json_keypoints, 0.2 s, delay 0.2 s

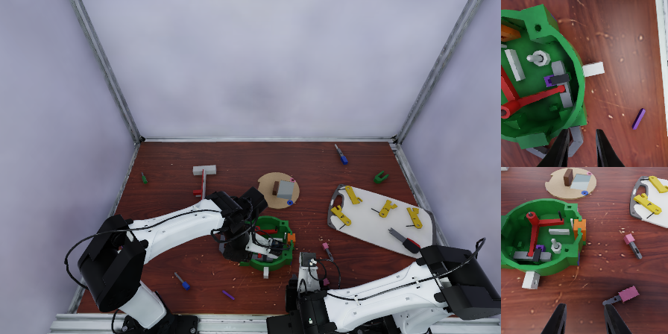R 107 -71 110, 78 0 -62, -1 -100 -1, 33. L 179 74 96, -3 -21 -98, -97 25 -3, 28. Camera -155 47 862, 66 2 -75, 1 -100 -2
{"right": {"points": [12.4, -71.9, 184.1, 106.8, -44.9, 110.0, 106.4, -98.1, 109.3]}, "left": {"points": [182.5, 99.7, 212.9, 156.3, 80.3, 95.0, 202.3, 68.3, 96.3]}}

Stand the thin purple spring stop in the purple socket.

{"right": {"points": [12.6, -71.8, 182.4, 106.8, -45.4, 108.0, 106.5, -98.5, 107.7]}, "left": {"points": [146.2, 151.3, 193.8, 113.7, 135.3, 77.0, 156.3, 113.8, 77.8]}}
